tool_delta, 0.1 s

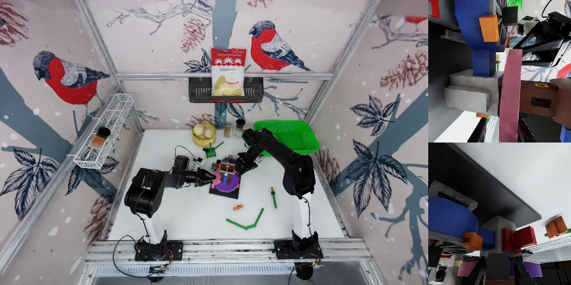R 139 792 473, -43 86 -27, 53 0 -85, 31. L -2 803 432, 97 23 2, 23 -97 -2, 30. Camera 901, 0 76 65, 100 -1 0

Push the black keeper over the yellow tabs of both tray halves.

R502500492500500501501 L508506492500502505500
